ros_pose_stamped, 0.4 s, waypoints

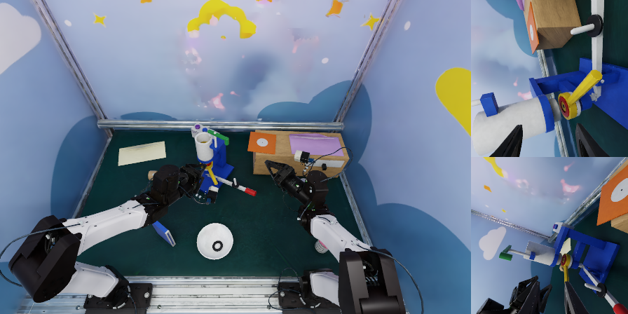R 354 -181 247, 77 64 -4, 21 -31 -93, 26. L 358 55 196, 78 -52 -35, -27 22 -94, 54. Camera -131 -47 880, 63 -2 -77, -1 -100 2
right_pose: {position: {x: 0.3544, y: -0.1808, z: 0.2469}, orientation: {x: -0.699, y: 0.176, z: -0.409, w: 0.560}}
right_gripper: {position: 0.0258}
left_pose: {position: {x: 0.3576, y: 0.0555, z: 0.1964}, orientation: {x: -0.374, y: 0.731, z: -0.499, w: 0.278}}
left_gripper: {position: 0.0542}

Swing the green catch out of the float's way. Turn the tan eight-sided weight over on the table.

right_pose: {position: {x: 0.3379, y: -0.1535, z: 0.2683}, orientation: {x: -0.732, y: 0.078, z: -0.523, w: 0.429}}
right_gripper: {position: 0.0269}
left_pose: {position: {x: 0.3602, y: 0.1209, z: 0.1975}, orientation: {x: -0.461, y: 0.747, z: -0.414, w: 0.242}}
left_gripper: {position: 0.0593}
